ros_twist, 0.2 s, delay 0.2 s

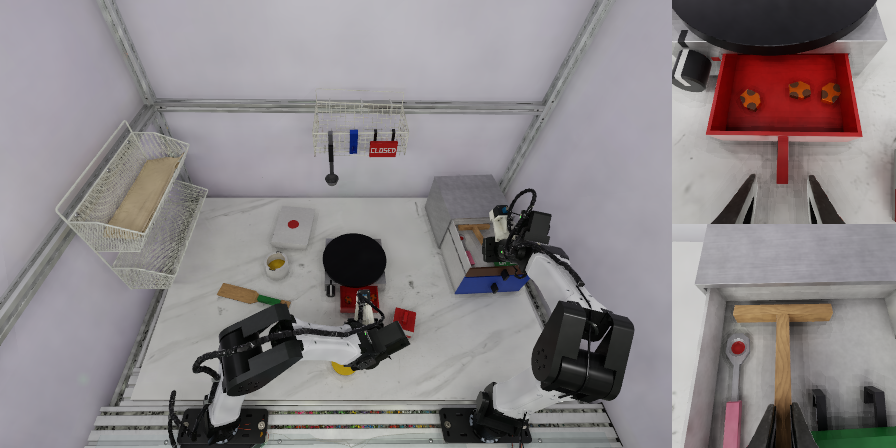R 419 -389 155, 67 3 -74, 5 -100 1, 11. L 246 -26 35, 73 0 -69, 0 -100 0, 33. Camera -126 54 890, 65 -1 -76, 0 -100 1

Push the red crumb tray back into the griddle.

right_twist: {linear: {x: 0.000, y: -0.002, z: -0.001}, angular: {x: 0.00, y: 0.00, z: 0.00}}
right_gripper: {position: 0.000}
left_twist: {linear: {x: 0.001, y: 0.000, z: -0.002}, angular: {x: 0.00, y: 0.00, z: 0.00}}
left_gripper: {position: 0.032}
